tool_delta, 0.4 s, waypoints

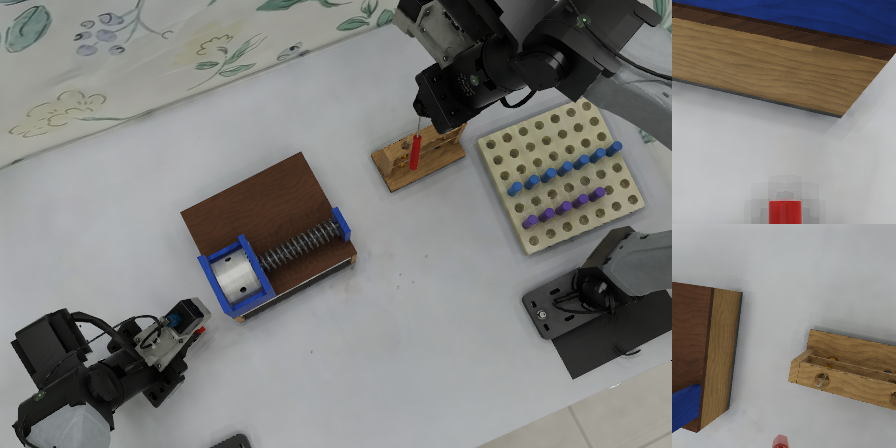R 100 687 303, -43 90 9, 76 31 57, 1. L -196 871 55, 48 76 45, 67 1 -74, 12. Camera 899, 0 97 23, 100 0 0

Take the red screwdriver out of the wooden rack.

R495393517544449536499 L496509507497502499488
